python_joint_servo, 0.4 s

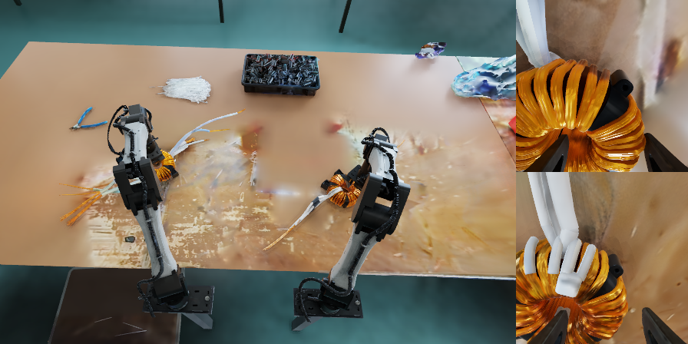R joints -19 119 94 -65 1 28, 370 -367 67, -1 -2 -100, -73 -68 2, 65. L joints 19 139 127 -66 -2 -108, 491 404 67, 18 10 -98, 78 59 21, 68. Camera -158 3 986, 54 -1 -84, 2 -100 2
right.servo_j([-0.340, 2.074, 1.637, -1.137, 0.020, 0.480])
right.gripper.move(0.065)
left.servo_j([0.329, 2.427, 2.218, -1.154, -0.040, -1.887])
left.gripper.move(0.068)

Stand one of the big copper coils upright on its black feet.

right.servo_j([-0.341, 2.094, 1.573, -1.062, 0.000, 0.465])
left.servo_j([0.336, 2.415, 2.154, -1.064, -0.024, -1.873])
left.gripper.move(0.067)
